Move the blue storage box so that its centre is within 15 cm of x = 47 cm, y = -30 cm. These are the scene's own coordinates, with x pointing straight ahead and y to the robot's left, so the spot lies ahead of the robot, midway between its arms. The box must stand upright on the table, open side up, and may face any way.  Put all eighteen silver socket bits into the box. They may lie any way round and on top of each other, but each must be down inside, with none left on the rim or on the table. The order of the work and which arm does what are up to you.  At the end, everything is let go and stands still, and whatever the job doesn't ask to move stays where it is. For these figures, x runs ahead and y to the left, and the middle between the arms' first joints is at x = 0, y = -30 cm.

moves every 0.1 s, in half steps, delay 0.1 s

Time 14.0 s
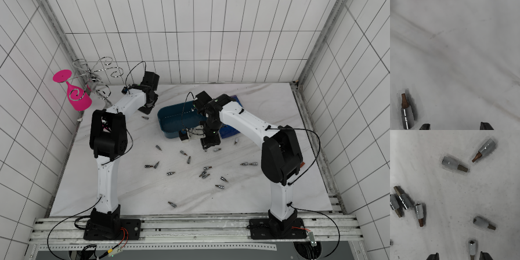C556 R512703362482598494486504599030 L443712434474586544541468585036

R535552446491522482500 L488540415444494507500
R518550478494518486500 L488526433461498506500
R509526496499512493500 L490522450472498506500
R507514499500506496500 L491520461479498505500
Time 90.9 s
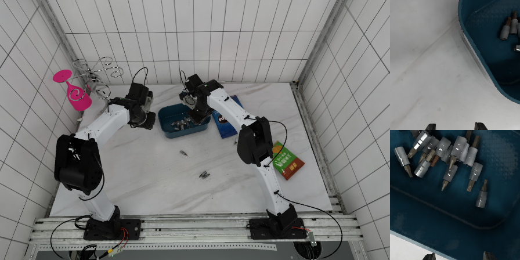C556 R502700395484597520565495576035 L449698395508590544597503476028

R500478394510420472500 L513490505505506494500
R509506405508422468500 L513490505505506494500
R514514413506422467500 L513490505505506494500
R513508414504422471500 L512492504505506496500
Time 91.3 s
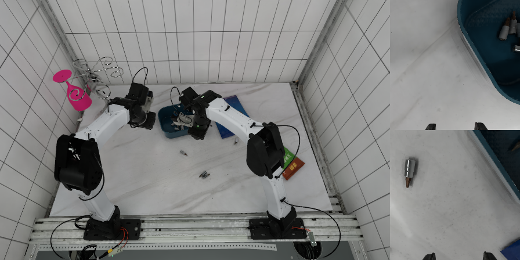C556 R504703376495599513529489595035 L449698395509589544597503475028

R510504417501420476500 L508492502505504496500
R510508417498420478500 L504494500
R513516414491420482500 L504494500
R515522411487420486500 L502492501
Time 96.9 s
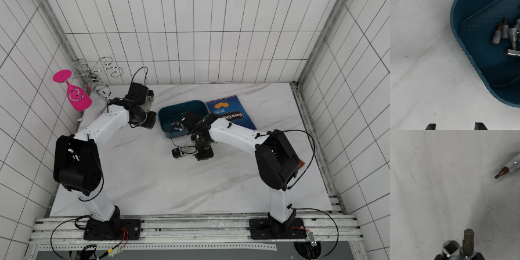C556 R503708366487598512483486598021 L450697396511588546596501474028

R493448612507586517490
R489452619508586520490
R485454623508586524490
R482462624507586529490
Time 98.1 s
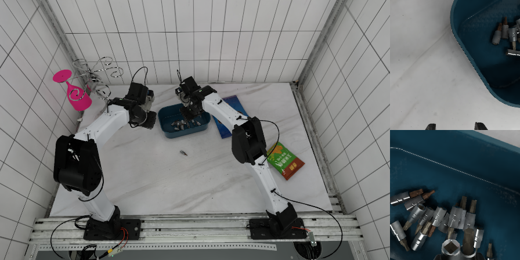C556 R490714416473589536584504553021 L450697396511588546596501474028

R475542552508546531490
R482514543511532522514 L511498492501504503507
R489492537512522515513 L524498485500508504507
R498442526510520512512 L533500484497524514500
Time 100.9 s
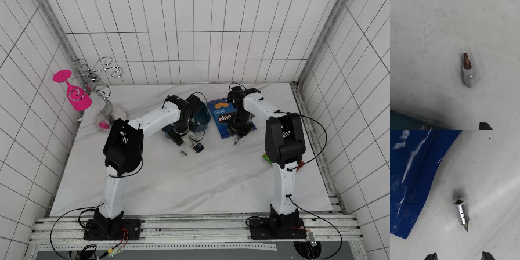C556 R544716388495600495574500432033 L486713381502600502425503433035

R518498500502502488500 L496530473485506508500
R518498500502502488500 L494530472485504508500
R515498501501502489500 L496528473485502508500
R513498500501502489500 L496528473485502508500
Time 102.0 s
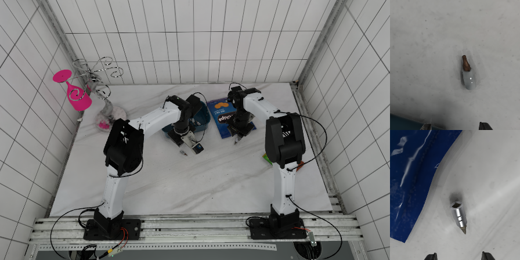C556 R545716388497600495573499432033 L486713381502600502424503435035

R510498498501500494500 L493526474487502507500
R507496499 L493526474485502508500
R504496497 L495524475487502507500
R502496496 L495524475487502507500
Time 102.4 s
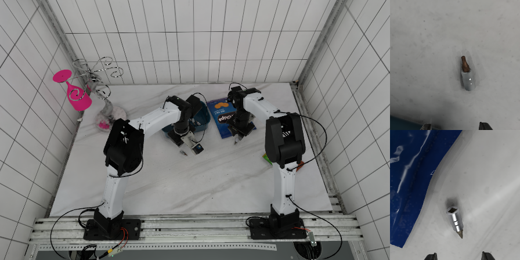C556 R546716388500600496573497431033 L486714380502600502424503435035

R502496496 L495524475487500507500
R502496496 L495524475487500507500
R502496496 L495524475487502507500
R502496496 L495524475487502507500
R500496496 L495524475487500507500
R500496496 L495524475487500507500
R500496496 L495524475487502507500
R502496496 L495524475487502507500
R501514498500496500500 L493540471488504505500
R503530499504492500500 L492558469488508505500
R501542503506490501500 L492566469491510504500
R499542511510488503500 L497558476496510500500
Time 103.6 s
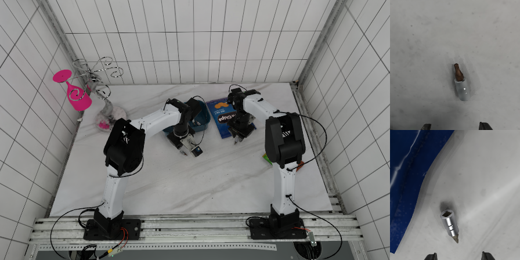C556 R547720386501600494573495432033 L484720378500600499423500436035

R496530520513490505500 L502546483498508499500
R496526520513492505500 L505536487499506497500
R495520518512494504500 L507524488
R496514516510496503500 L505520487
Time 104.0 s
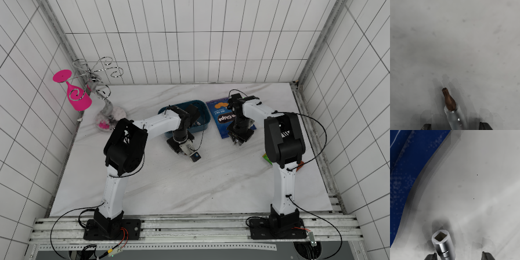C556 R547725386500600496576498435033 L484726378502600501421502438035

R496508516510498503500 L502514483496504500496
R497506514508498502500 L500512482495502502500
R498504512508498502467 L500510479492502503467
R498504512506498501467 L501508480495502502469
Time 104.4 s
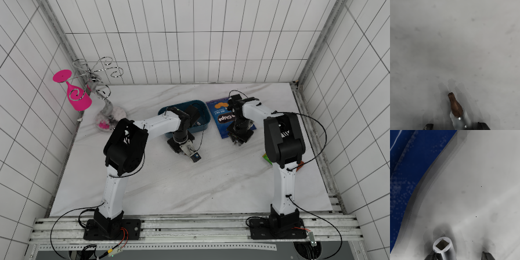C556 R546726388499600499576500435015 L485726379503600503421504439014

R501502507504498500485 L500508479493502501487
R500502504503498499490 L498510478492502503491
R500502504503498499490 L499510477492502503491
R502502505503498499490 L497508476492502503491
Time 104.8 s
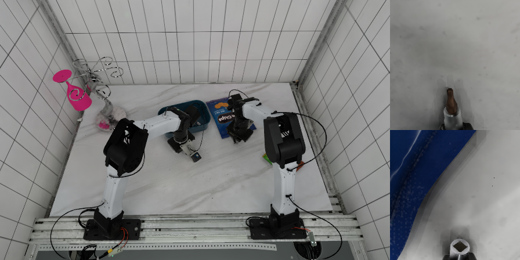C556 R546726388499600499576501435011 L485726379503600503421505439011

R502502505 L497508476492502503491
R502502505 L497510476492502503491
R500502504 L497510476492502503491
R500502504 L497508476492502503491
R502502505 L497508476491502504491
R502502505 L497510476491502504491
R502502505 L497508476491502504491
R500502504 L497508476491502504491
R500502504 L497508476491502504491
R502502505 L500478479495496502491
R502502505 L500448482496488498491
R502502505 L497412489499468497491
R500502504 L494378499501450494491
R502502505 L484366517501432494491
R500502504 L472374524497420496491
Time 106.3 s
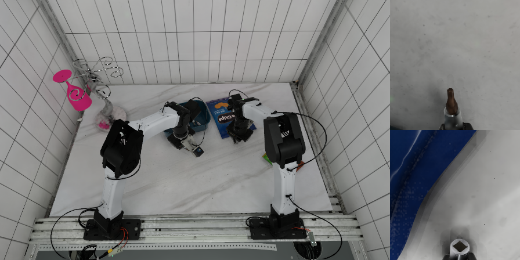C556 R546726388499600499576501435011 L487712381507599508432511427011

R502502505 L451402546493412496491
R500502504 L435428568490408497491
R502502505 L430486585486408497491
R502502505 L433538593484410496491
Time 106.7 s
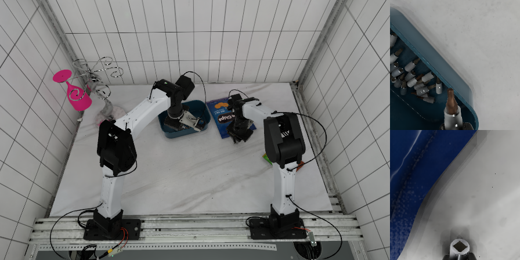C556 R546726388499600499576501435011 L481693396511598518469520407011

R502502505 L440584588482412495491
R500502504 L452600588487414491491
R500474509506494501491 L465606574490418488491
R498444512512490504491 L477608565496422486491
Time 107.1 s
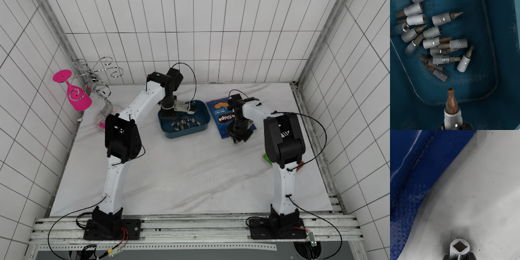C556 R546726388499600499576501435011 L471706409506599515510514402011

R488404514515478506491 L493594544499440488491
R479366518520466508491 L504586527498456490491
R453346529526454511491 L508562515497474494515
R431346532524448510491 L506542510497484496515
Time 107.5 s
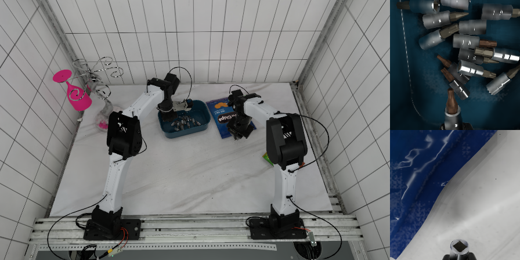C556 R545714391497600506583506445010 L470716414507598517534514407012

R400378535522442509491 L503498504500486496517
R383406538519440508491 L498462499505484494505
R372454546517442507491 L489446487507470490500
R367494554514442503491 L480430478509456487500
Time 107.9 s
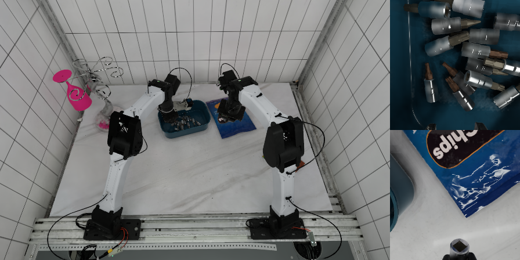C556 R528696400490597521595516473010 L470716414507598518539514409028

R366524556517444502491 L466410471515440481500
R365532562521444502491 L457400470521430477500
R371542565526444502491 L443406466521424473500
R372546575532444503491 L439412466523422469500
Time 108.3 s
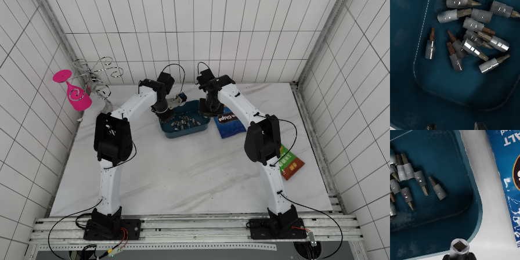C556 R508703408485596523599515501010 L464703405509596527564515425028

R389558568532448503491 L435426466524422467500
R406568563533452502491 L434436463522422466500
R435558551526464502491 L439460470519430467500
R457546547522476505491 L442478476519436467500
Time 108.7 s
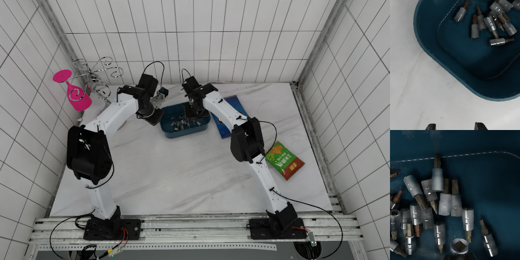C556 R494717415481594529596512526010 L454693396510592539588510453028

R472520535517486507515 L466510496513454475500
R480504526512490507515 L487532511507468483500
R488462514512494507517 L503524524506482489500
R496432503511496508505 L505516521505490494500
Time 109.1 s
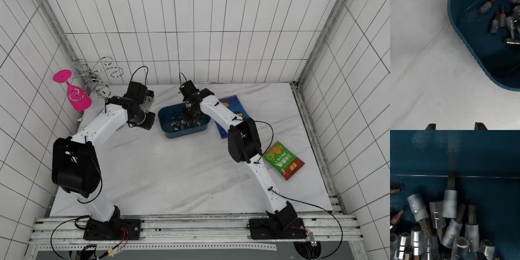C556 R492720417479592532594510532026 L450695394511589544595503470028

R521408486511496506500 L503514515503492495500
R541378474515496506500 L502516510499494497500
R565352462520496506500 L501516507
R580342459523496508500 L501516507
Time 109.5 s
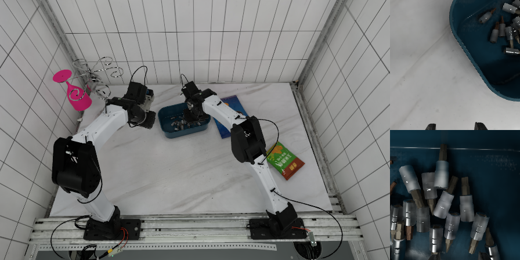C556 R499714410482594530594507533028 L450695395511588546596502472028

R594358455523496508500 L501516507
R598382447522494505500 L499516506
R601408440520492504500 L499514506
R603422437520492501500 L501516507
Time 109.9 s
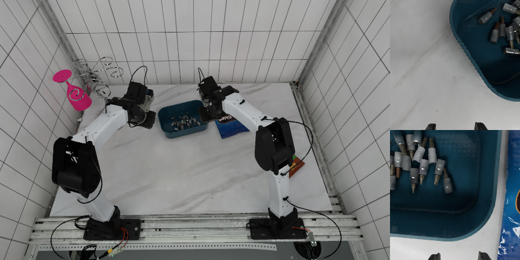C556 R517698398483592535594504534028 L450695395511588546596502472028

R594440446520492504500 L499516506
R584454456520492504500 L501516507
R547486480516490504500 L501516507
R515510501512490504500 L499516506
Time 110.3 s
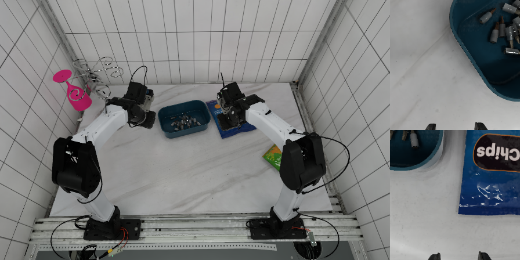C556 R534695388486591538594500535028 L450695395511588546596502472028

R492506516510492507500 L499514506
R486496518510494507500 L501514507
R486486518509496509500 L501516507
R488488514507496508500 L499516506
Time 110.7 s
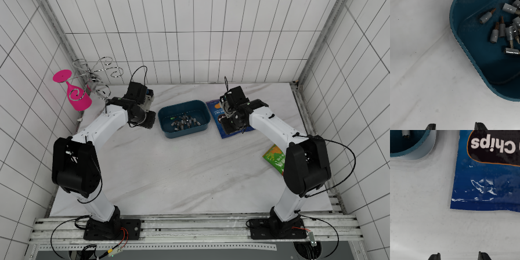C556 R534697388486591539593498538028 L450695395511588546596502472028

R489490512507496508500 L501516507
R489490512505498507500 L499514506
R490490511505498507500 L499514506
R490490511505498507500 L499514506
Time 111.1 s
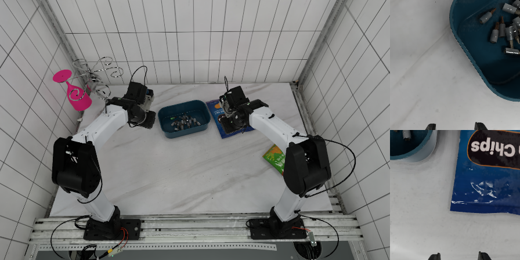C556 R534697388485591540592498538028 L450695395511588546596502472028

R490490511505498507500 L501516507
R490488511504498509500 L499516506
R490490511504498509500 L499514506
R490490511505498507500 L499510506
R490490511505498507500 L499510506
R490490511505498507500 L499510506
R490490511505498507500 L499510506
R490490511504498509500 L499510506
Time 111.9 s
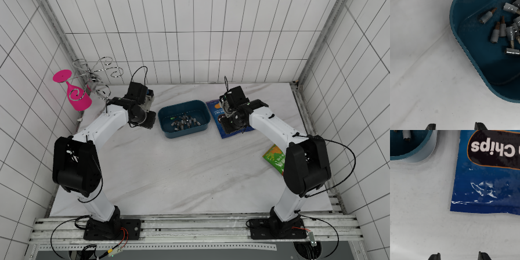C556 R534697388485591540592498538028 L450696395511588546596502472028

R490490511504498509500 L500508504
R490490511505498507500 L498504504
R490490511505498507500
R490490511505498507500
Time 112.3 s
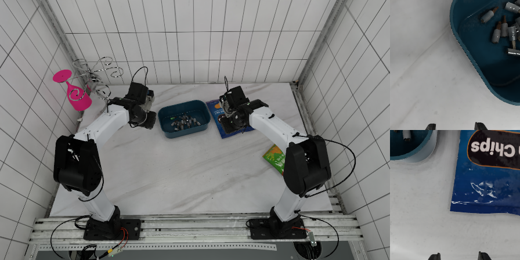C556 R534697388485591540592498538028 L450697396511588545596502473028

R490490511505498507500
R490490511504498509500
R490490511504498509500
R490490511505498507500
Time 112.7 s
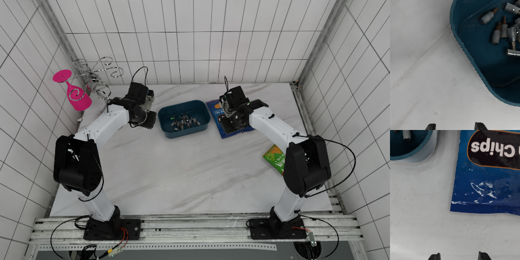C556 R534697388485591540592498538028 L450697396511588546596502473028

R491490509505498507500
R490490511505498507500
R491490509505498507500
R491490509504498509500
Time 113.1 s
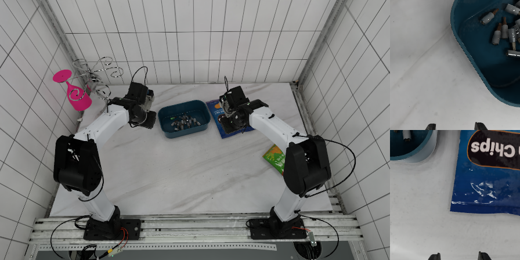C556 R534697388485591540592498538028 L450697396511588546596502473028

R491490509504498509500
R491490509505498507500
R490490511505498507500
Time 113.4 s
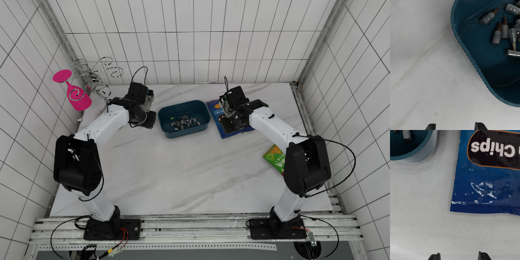C556 R534697388485591540592498538028 L450697396511588546596502473028

done
